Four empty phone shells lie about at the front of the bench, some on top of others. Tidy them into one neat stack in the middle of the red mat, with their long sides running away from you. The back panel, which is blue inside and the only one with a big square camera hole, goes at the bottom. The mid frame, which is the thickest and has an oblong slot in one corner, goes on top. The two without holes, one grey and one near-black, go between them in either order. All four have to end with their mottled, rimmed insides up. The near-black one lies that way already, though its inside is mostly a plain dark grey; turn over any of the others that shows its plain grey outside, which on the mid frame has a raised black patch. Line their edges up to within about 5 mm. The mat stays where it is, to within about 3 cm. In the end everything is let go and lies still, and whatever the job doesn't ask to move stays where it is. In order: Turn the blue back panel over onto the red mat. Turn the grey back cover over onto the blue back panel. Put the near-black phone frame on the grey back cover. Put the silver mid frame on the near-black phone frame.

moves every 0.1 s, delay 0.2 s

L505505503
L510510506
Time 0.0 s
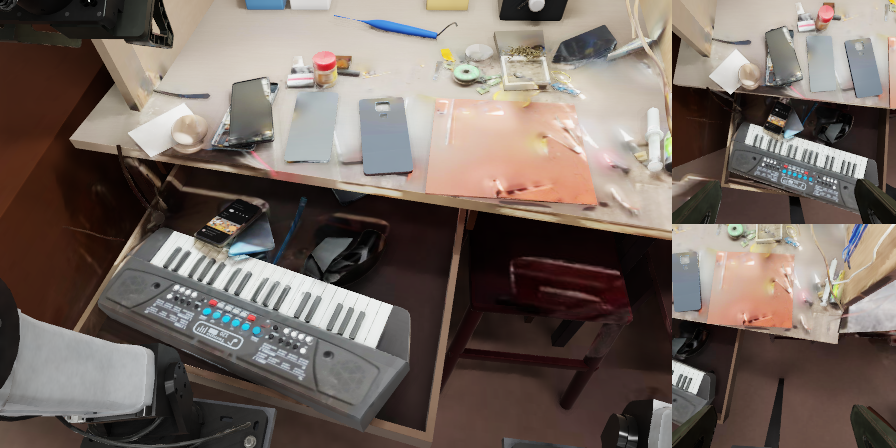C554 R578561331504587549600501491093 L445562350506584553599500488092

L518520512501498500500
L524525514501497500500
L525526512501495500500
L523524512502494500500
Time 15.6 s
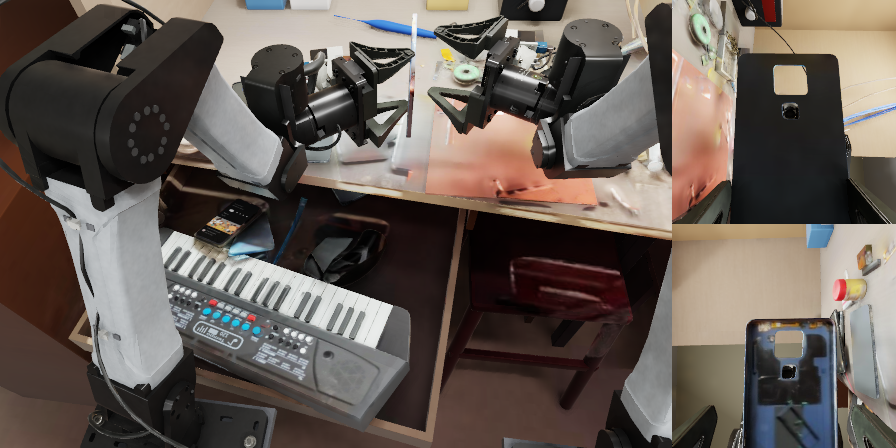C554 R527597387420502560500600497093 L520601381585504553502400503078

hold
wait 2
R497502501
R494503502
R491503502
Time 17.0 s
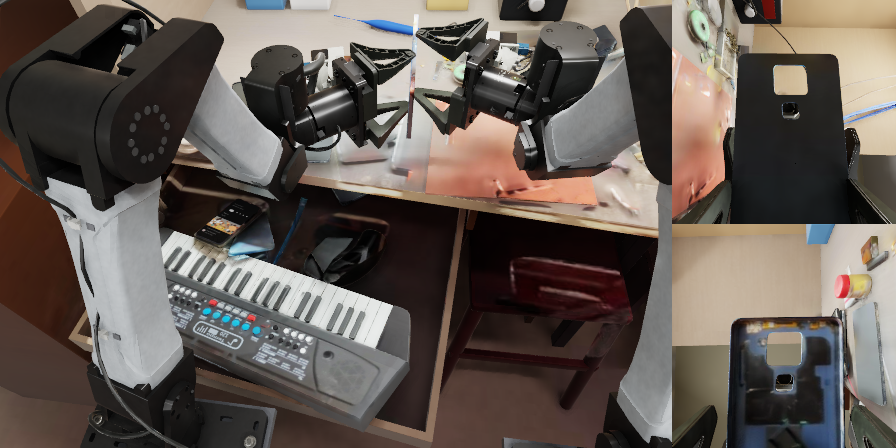C554 R522598389420502560500600497093 L521601380585503552502400503078

hold
hold
R501501500499500500477
R501501500500500500477
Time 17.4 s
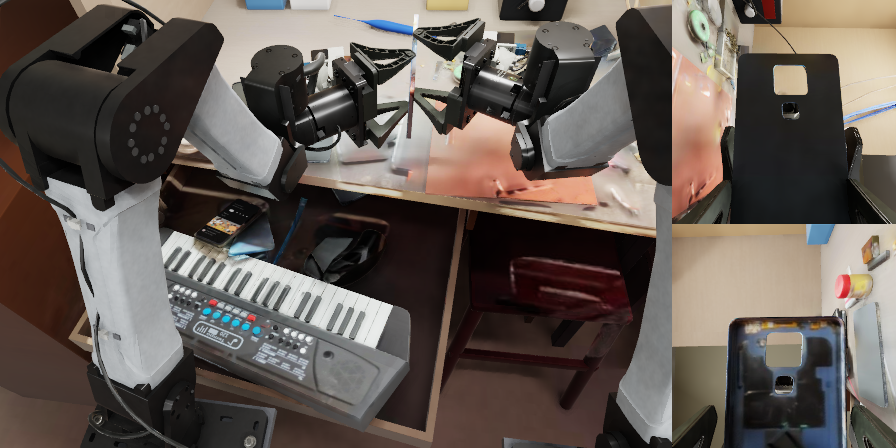C554 R521598389420502560500600497093 L521601380585503552502400503078

R501501500500500500489
R501500500500500500492
R500500500500500500492
R501500500500500500492
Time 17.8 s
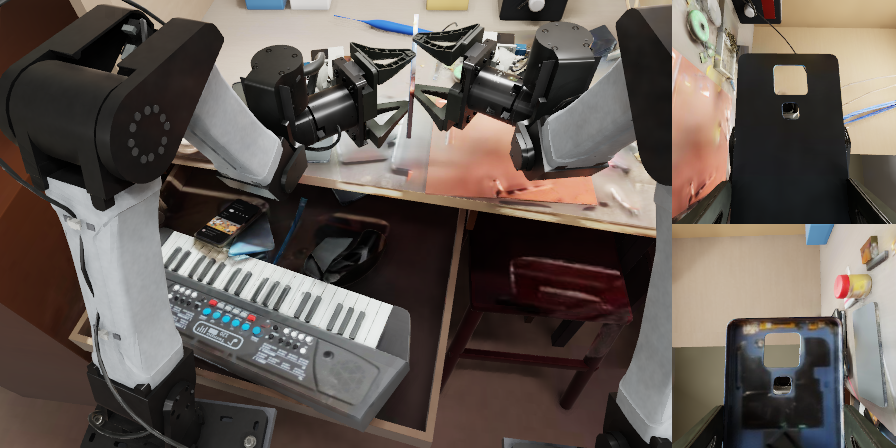C554 R521599389420502560500600496079 L521600380585503552502400503078

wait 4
L500500500500500500515
L500500500500500500515
L500500500500500500510
hold
hold
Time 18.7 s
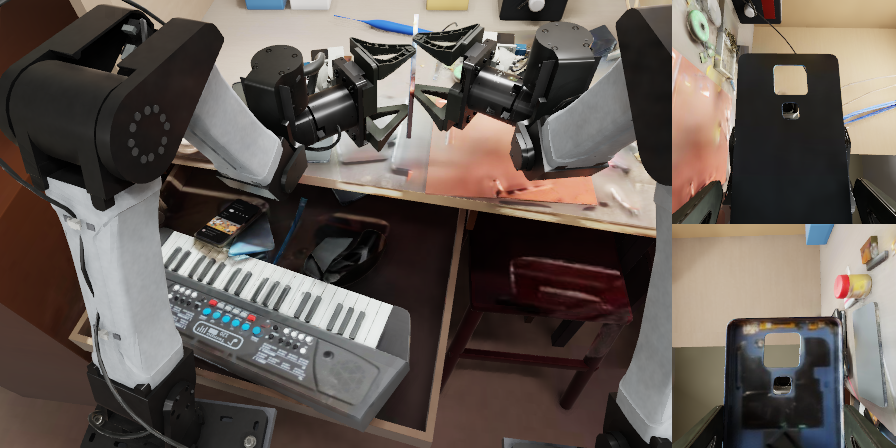C554 R521599389420502560500600496079 L521600380585503552502400503091

hold
L492500502
L484500503
L476501504500500502500
L472500504501500503500
R501502499500500497490 L476501504503501508500
R503504499499500494490 L481499504505502513500
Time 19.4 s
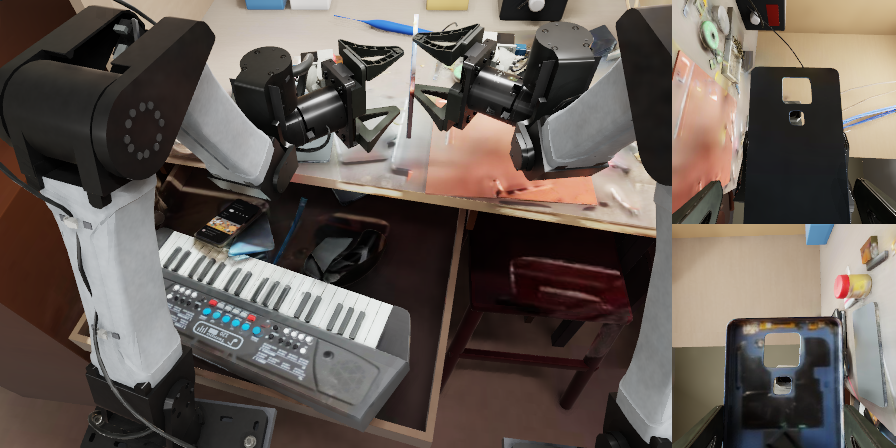C554 R521599389420502560500600496079 L516602382584505554503400505091

R507505498500500487490 L484494505510503518500
R511500497504500482490 L486484508516503520500
R515489498509499477490 L487478514520503522500
R517480500514498474490 L487477517521503523500
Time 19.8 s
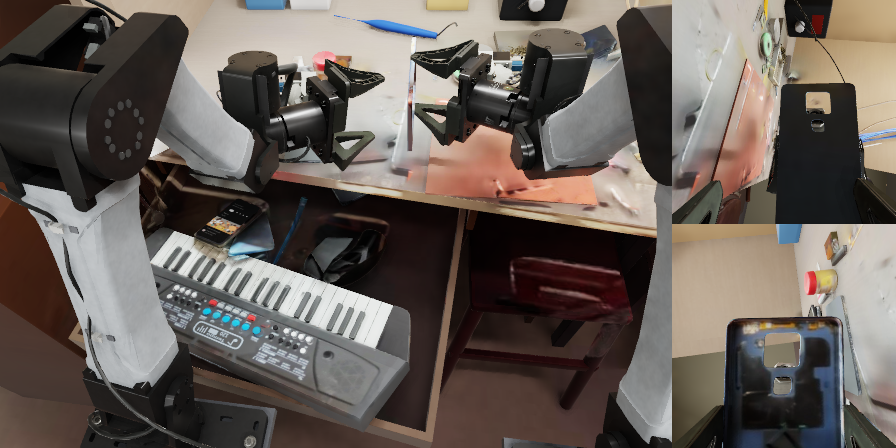C554 R521608388421516559507598483079 L509613381582525552519403517091

R518480502515497472490 L485478521521502523500
R519484503515497471490 L483479523521502524500
R520488503514498470490 L482481524521501524500
R520489504514498470490 L482481525520501525500
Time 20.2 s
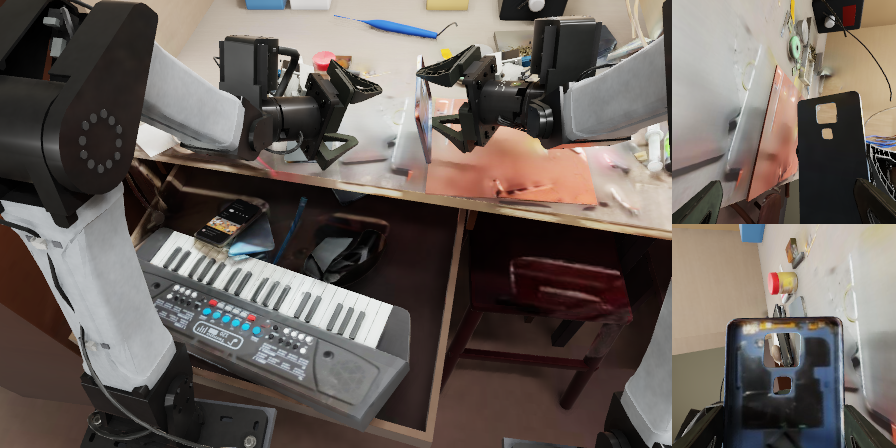C554 R526611386425536555529593478079 L505618382576543548543411513091

R521490505513498470490 L481482526519500525500
R521490505511497470490 L481482526519500525500
R522491505510497470490 L481484526518501526500
R522491505510497470490 L482487524516501526500
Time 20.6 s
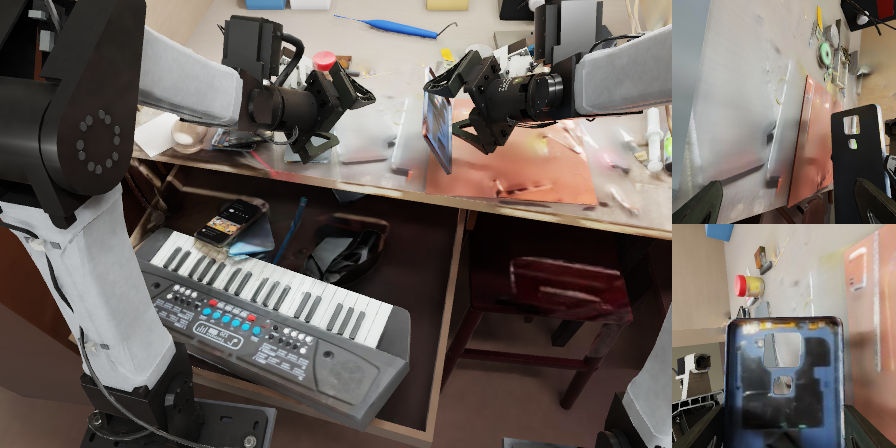C554 R531616384435555552554582480079 L499622385565559549564424507091

R523492505509498469490 L483489524515501527500
R524493504508498469490 L483494523513500527500
R522493504507498469490 L485498522511501527500
R520493503506497470490 L485502521510501527500
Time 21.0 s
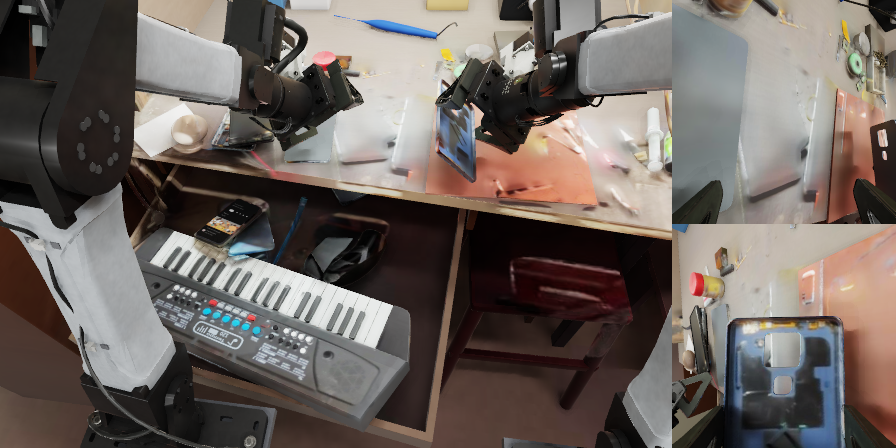C554 R537620384452571551574564481079 L492623389548569554582442501091

R520494503505497470490 L484504520509500528500
R520495502504497470490 L483503520509500528500
R521497502503498470490 L482503521508500528500
R522500501502498470490 L481504522508500528500
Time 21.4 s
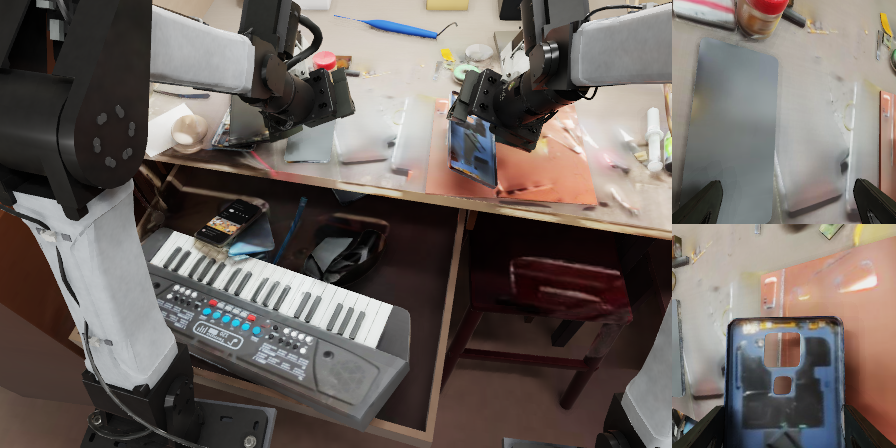C554 R543624383471582549589541483079 L487627392530577556594465498091

R522502502502498473490 L483502520507500524500
R521504502501498476490 L487499516506500519500
R519506501500499480490 L490495514506500514500
R513505501500499485490 L494491513505501510500
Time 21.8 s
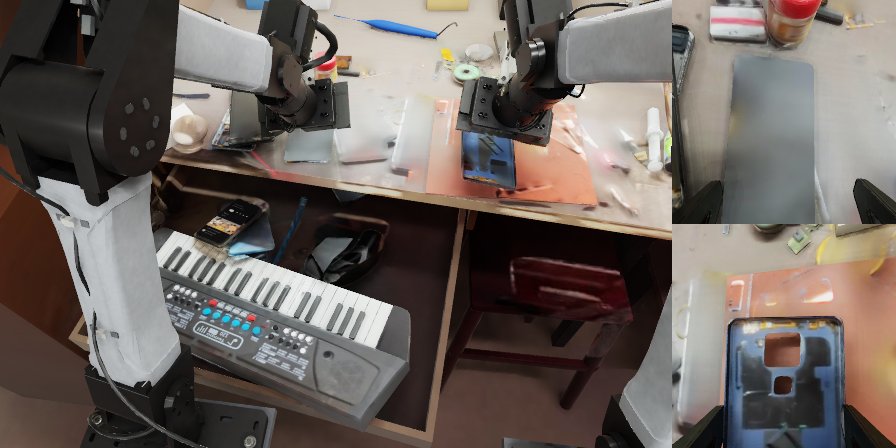C554 R549625383492586550597517485079 L481631396511580559599490496091

R509504502500499490490 L498489511504501506500
R507504502500498493490 L502488511504501504500
R507504503500498494490 L503489509504501502500
R508504504501499495490 L503489508503501502500
